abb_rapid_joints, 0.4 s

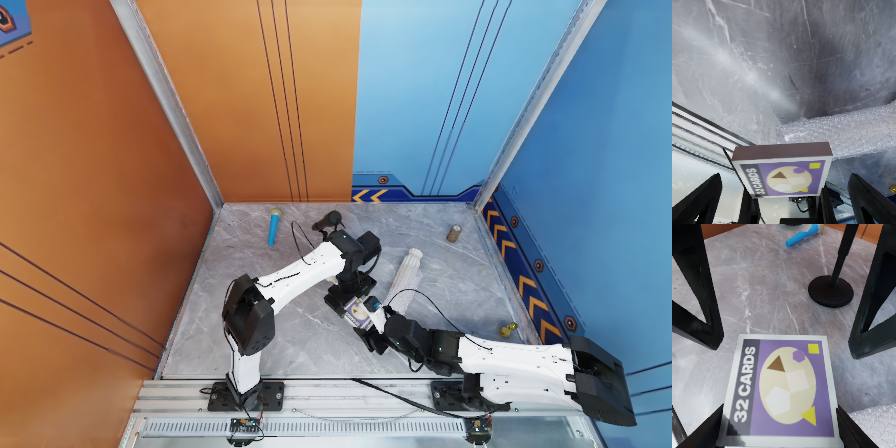R joints 69 63 27 0 19 14, 167 -25 132, 59 58 -56, 71 -70 1, 73. L joints -49 108 99 -80 12 -91, 206 12 160, -15 -14 -98, 66 -75 1, 92. Camera -133 58 909, 65 0 -76, 0 -100 0
T_ROB_R: MoveAbsJ [68.7,62.9,27.1,-0.3,19.2,13.7], vmax, fine, tool0;
T_ROB_R: g_MoveTo 73.5;
T_ROB_L: MoveAbsJ [-49.4,108.2,98.7,-79.9,12.2,-90.8], vmax, fine, tool0;
T_ROB_L: g_MoveTo 91.7;

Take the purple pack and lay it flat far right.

T_ROB_R: MoveAbsJ [58.9,65.0,28.6,0.2,19.5,14.9], vmax, fine, tool0;
T_ROB_R: g_MoveTo 49.5;
T_ROB_L: MoveAbsJ [-46.6,95.7,90.9,-84.1,-1.2,-66.7], vmax, fine, tool0;
T_ROB_L: g_MoveTo 92.0;
